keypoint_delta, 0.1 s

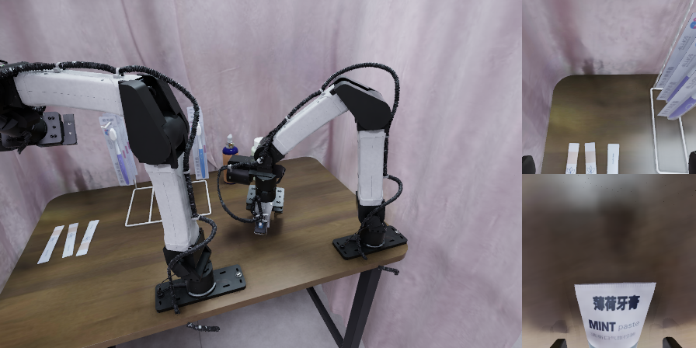R 12 538 693, 0 94 33, -99 -4 13, 57. L -490 259 613, -27 56 78, 95 2 31, 94. Camera 559, 0 50 86, 100 0 0

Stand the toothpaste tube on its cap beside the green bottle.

R498503504501500498511503499 L500500500
